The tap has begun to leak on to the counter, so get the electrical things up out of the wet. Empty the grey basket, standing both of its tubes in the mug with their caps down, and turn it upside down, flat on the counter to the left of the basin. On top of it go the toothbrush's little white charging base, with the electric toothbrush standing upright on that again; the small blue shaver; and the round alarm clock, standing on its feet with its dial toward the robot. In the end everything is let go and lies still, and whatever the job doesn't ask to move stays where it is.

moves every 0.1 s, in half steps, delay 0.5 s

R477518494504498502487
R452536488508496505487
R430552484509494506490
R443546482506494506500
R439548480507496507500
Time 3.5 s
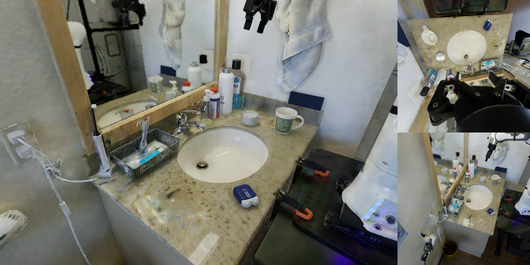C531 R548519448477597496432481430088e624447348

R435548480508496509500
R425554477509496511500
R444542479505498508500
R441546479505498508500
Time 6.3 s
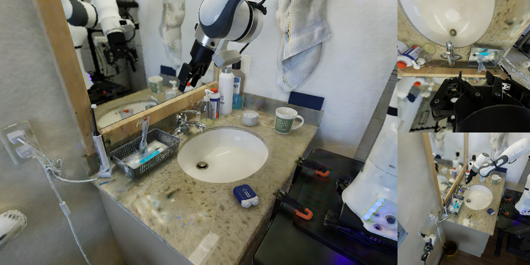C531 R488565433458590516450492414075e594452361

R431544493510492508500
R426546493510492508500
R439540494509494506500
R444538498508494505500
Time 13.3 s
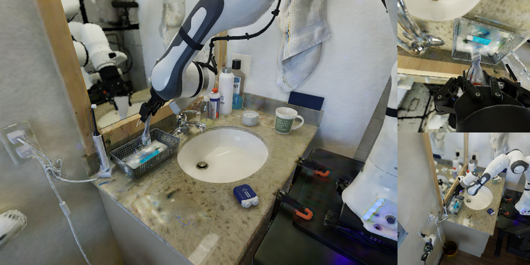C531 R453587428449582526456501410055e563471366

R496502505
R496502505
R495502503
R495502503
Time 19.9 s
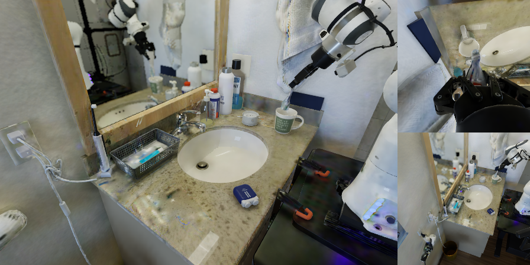C531 R602570467457582538432498427055e623447352

R519492518
R515492516
R513492516
R513492516
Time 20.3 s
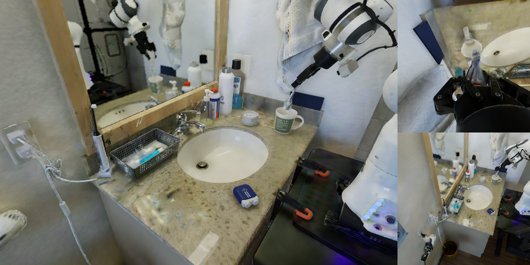C531 R604571468457582538432498427055e623447353

R513492516
R512494514
R508496509
R502500503
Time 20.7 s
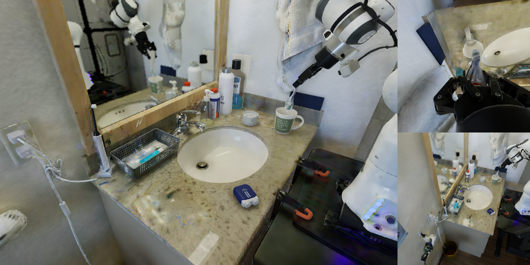C531 R606571469457582538431498427055e623447353

hold
hold
R496500498
hold
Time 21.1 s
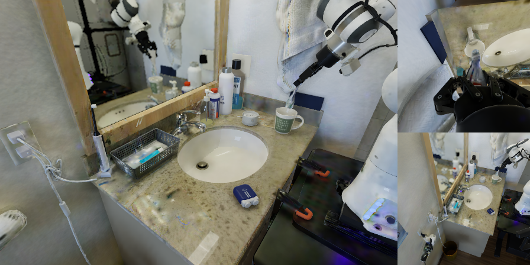C531 R607570470457582539432500426055e623448354

hold
hold
hold
hold
R503528505
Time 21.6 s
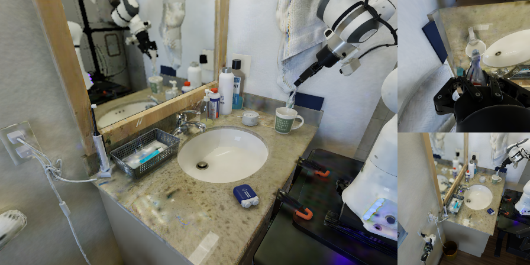C531 R607570471457582538433500426055e623448354

R505558508
R505556511
R506574513
R503580515
R498582516
R498564516
R501556516
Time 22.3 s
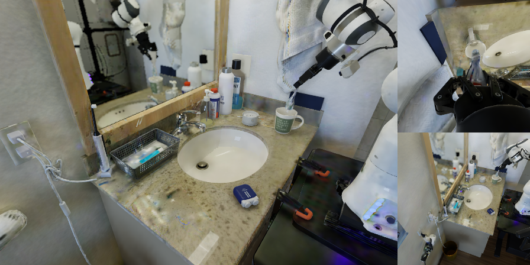C531 R608574470457582538433500426055e621448358

R499546517
R498540516
R500536514
R499530513
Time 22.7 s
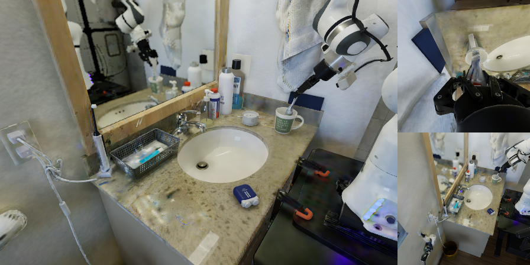C531 R608585470457582538433499426054e617450367

R499526513
R498522511
R499522510
R499522510
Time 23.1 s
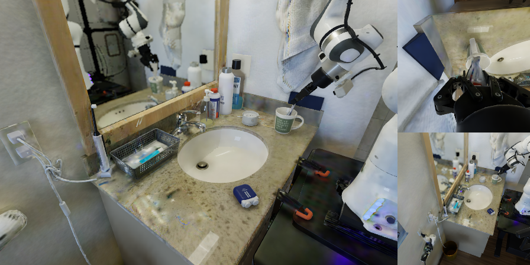C531 R608592470457582537433499426054e614452374

R499518510
R499512510
R499506510
R498502508
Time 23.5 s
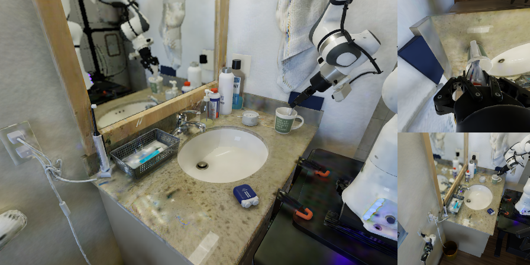C531 R608595471457582537433499426054e612453377

R498500508
R499500506
hold
hold
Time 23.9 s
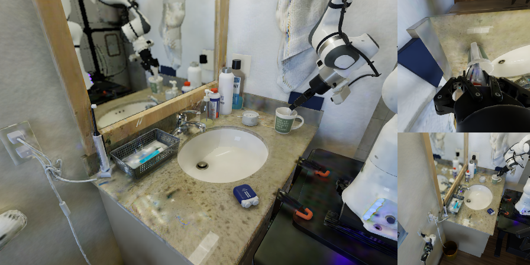C531 R608597471457582537433499425054e612454379

hold
hold
hold
hold
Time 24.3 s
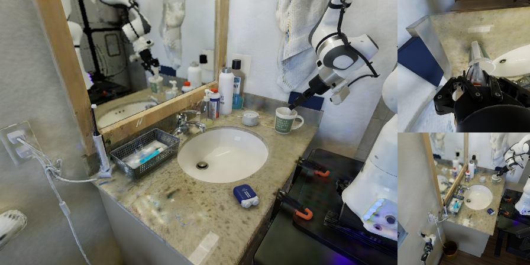C531 R608597472457582538433500426054e611455380

hold
R500500500500500500518
R500500500500500500518
R500500500500500500518
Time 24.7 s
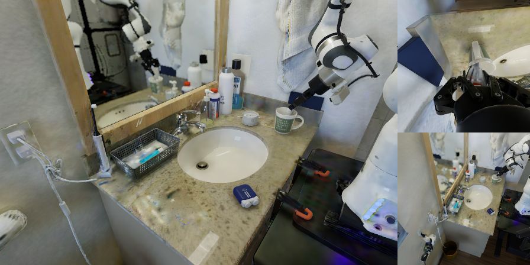C531 R608597472457582539433500426054e611455380

R500500500500500500511
hold
hold
hold
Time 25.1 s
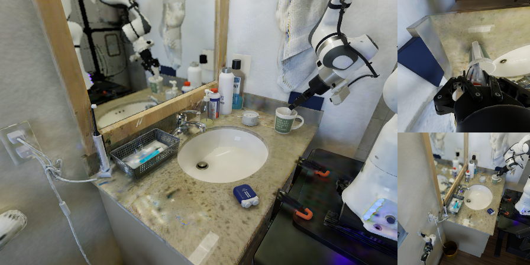C531 R608597472457582539433500426057e611455380

hold
hold
hold
hold
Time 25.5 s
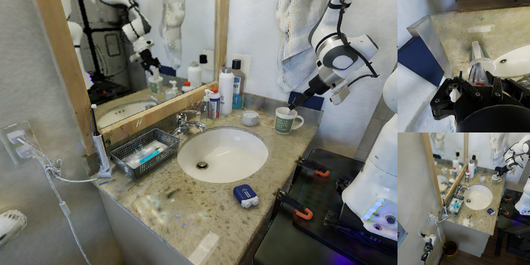C531 R608597472457582539433500426072e611454379

hold
R509460492
R520418482
R513390472499498498500
R500372460499496498500
R462392446499490496470
R434420436498484494470
R428450437498484494473
R420474440498482489483
R419486445498480487492
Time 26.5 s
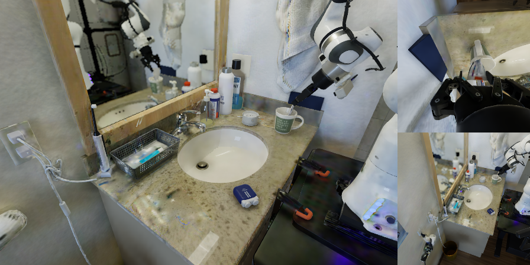C531 R611590473458583537434501425072e614452374

R414492449497478485500
R435492459500484488500
R434492462500484488500
R433490460500482488500
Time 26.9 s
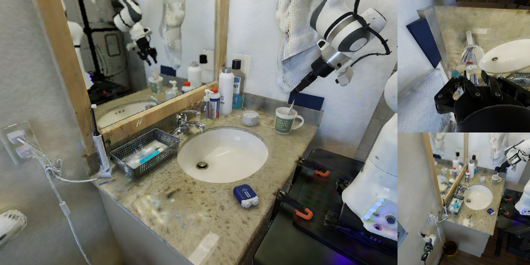C531 R601579466456583533442502418042e619448360

R424490457500480486500
R438490464500484488500
R434490462501484487500
R433490460501482487500
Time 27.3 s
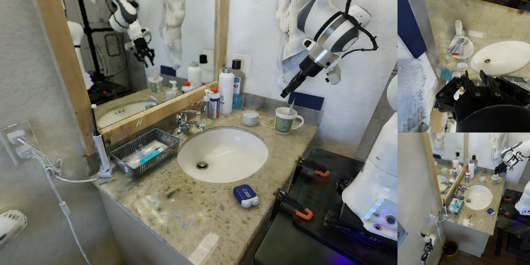C531 R589579461456586527452503412042e619448357

R425490458501480487500
R439490466502484489500
R437490465502484489500
R435492466501482487500
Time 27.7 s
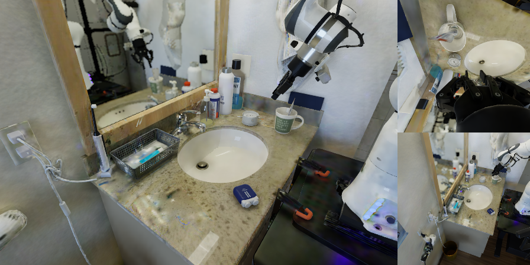C531 R577579457458588521463504407042e617448357

R424492464500480486500
R438492471501486487500
R432492473502484489500
R429494475501482487500
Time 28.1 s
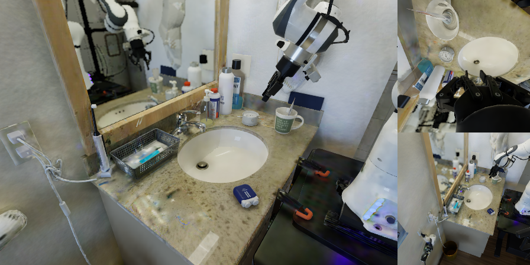C531 R566579452460590516474505404042e615448356

R419496474501480487500
R433498482500486488500
R429502479497484488500
R425502477497482488500
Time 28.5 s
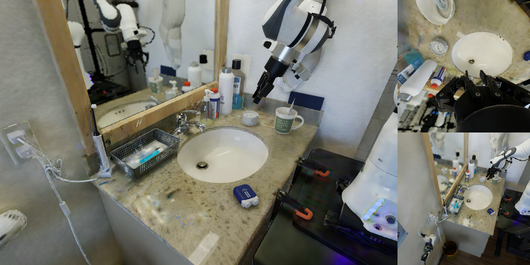C531 R557579447462592512484506401042e613448355

R416502474496478486500
R429502479497484488500
R426502479498484487500
R425504477498482487500
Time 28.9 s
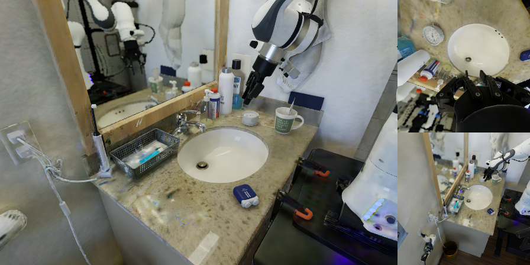C531 R546578443465593509495508400042e611448356

R416504474497480485500
R432504480497484488500
R428504480498484487500
R425504480498482487500
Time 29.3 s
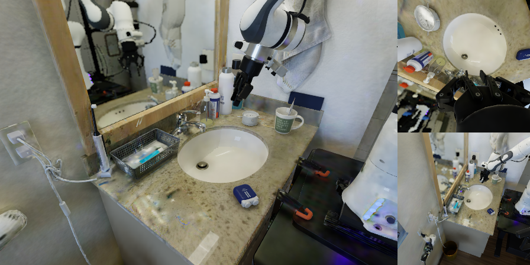C531 R535578439469595505507507400042e607448358

R415504476499480484500
R430504481498484487500
R428508480498484487500
R425512480501482487500
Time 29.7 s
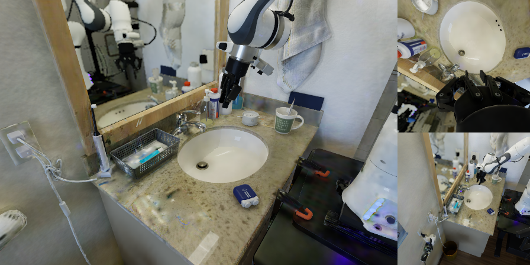C531 R524578435473596501518506402042e603449360

R416512478502480484500
R431510483501486487500
R427514483502486489500
R425518484504484488500
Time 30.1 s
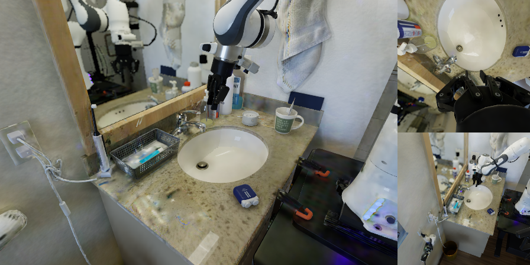C531 R511579430478597497530504405042e597451364

R418522480506480487500
R432518484504486488500
R430522484505486490500
R426526486506484491500
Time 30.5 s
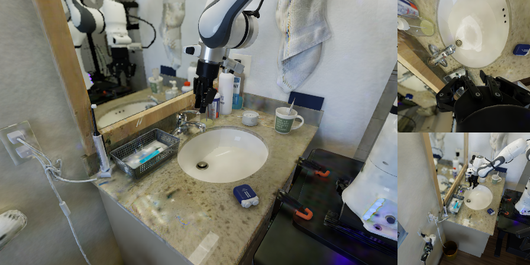C531 R500580426482598495541503409042e591454367

R418530484508482490500
R434524486506488491500
R431528485506488491500
R426532486509486492500
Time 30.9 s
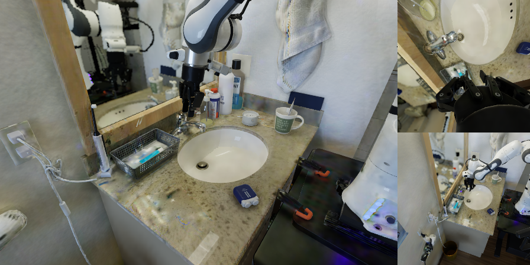C531 R491582423485599495550503413042e585457369

R418536484511482491500
R432530487509488492500
R429534487510488493500
R426538489510486493500
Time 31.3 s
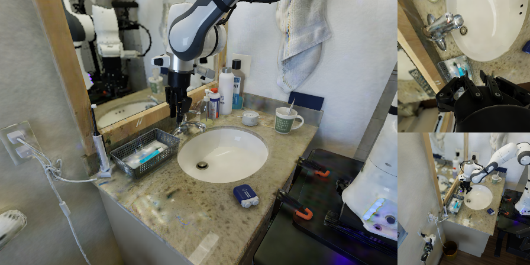C531 R479586419488599495559503419042e577462372

R419540486510484493500
R434534490508488495500
R440548492508490495500
R443560494508492495500
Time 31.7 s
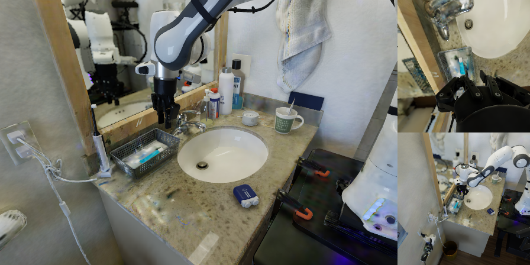C531 R469590415490600498567505426042e570468373

R446568494508492495500
R461554499507496496500
R471552502505500497500
R478548507506502498500
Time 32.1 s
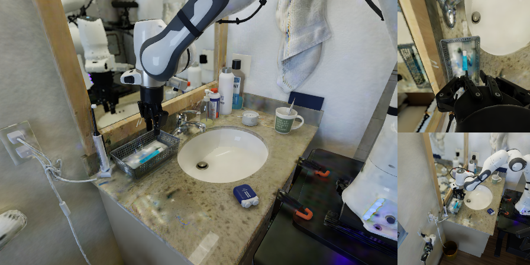C531 R459596412491600500573506432042e562475374

R482544509506504498500
R484542508507504500500
R484536508507504500500
R484530508507504500500
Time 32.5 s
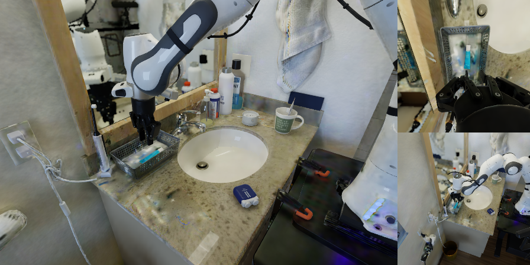C531 R454604410493600500576505436042e557481375

R485526510507504500500
R485522510508504502500
R487522509508504502500
R487524509508506502500
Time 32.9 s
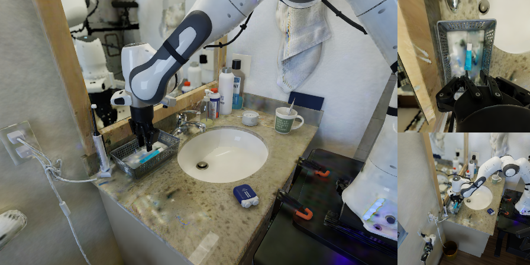C531 R453610409494600500577504436042e554486376

R489518509507506500500
R489514509507506500500
R492508510508504502500
R492504510508504502500
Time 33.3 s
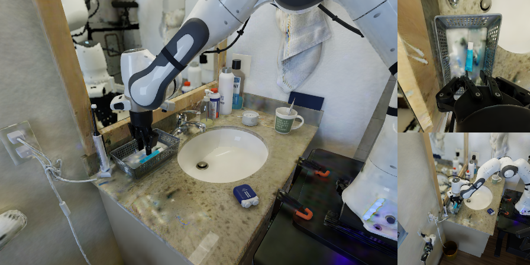C531 R452614409494600500577504437042e552488376

R494502509507504500500
R495502508507506500500
R494504506506504501500
R496504505
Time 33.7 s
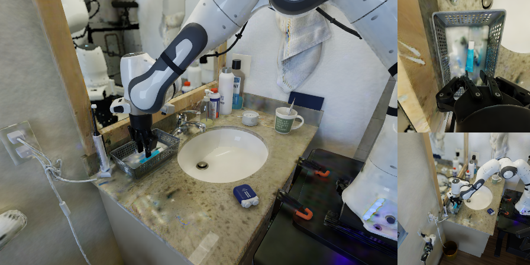C531 R451616409494600500577504436042e552490376

R499504503
hold
hold
hold
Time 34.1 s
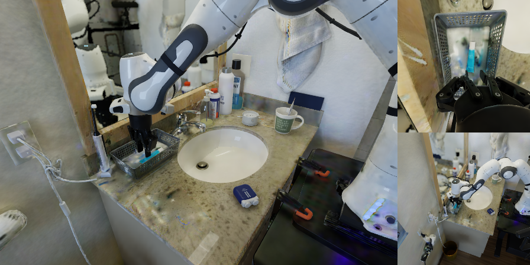C531 R451616410494600502576506436042e551490376

hold
hold
R495508503500504500500
R490518507500508500500
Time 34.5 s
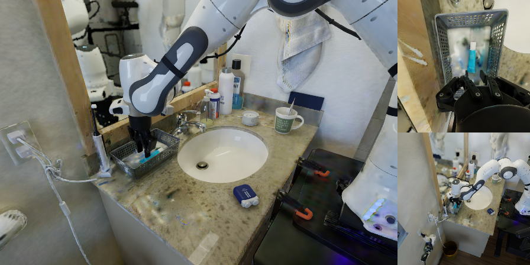C531 R450616410494600503576507435042e551490376

R490534507500506500500
R489548505
R489550502
R491546501
R492534503
R492522503
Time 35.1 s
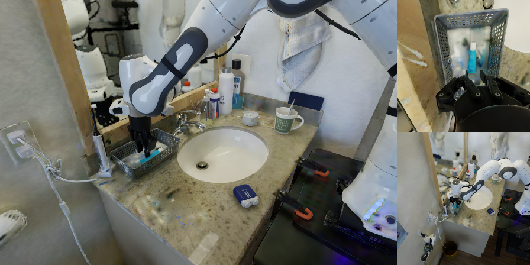C531 R450617411494600503575507434042e551491376

R492510503
R494504502
R497502502
hold
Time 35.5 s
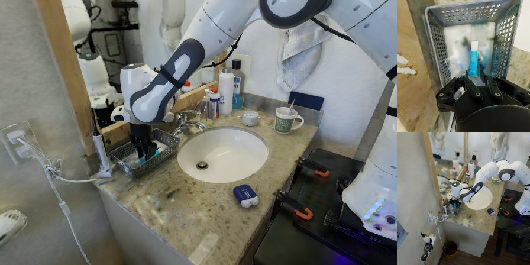C531 R450625411494600503574507433042e549496377

hold
hold
hold
hold
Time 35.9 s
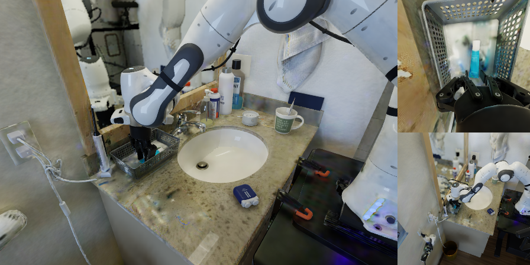C531 R449626411493600503574507433042e548497377

R500502500500500500460
R500502500499500498460
R502502499499500498461
R503504498499500498471
R503504498499500498473
R503504498499500498474
R503504498499500498474
